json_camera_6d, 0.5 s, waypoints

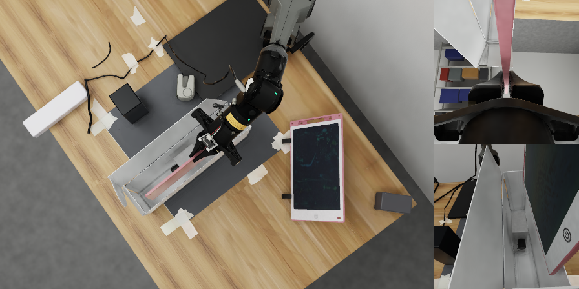R -45 24 1130, -61 56 56, 63 77 -9, 6. Camera 1483, 0 -11 -99
{"arm": {"position": [-0.045, 0.024, 1.130], "rotation": [0.478, -0.301, 0.825, 0.633, 0.769, -0.086], "gripper": 0.006}}

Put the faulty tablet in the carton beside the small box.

{"arm": {"position": [-0.049, 0.039, 1.233], "rotation": [0.510, -0.320, 0.798, 0.633, 0.768, -0.097], "gripper": 0.000}}
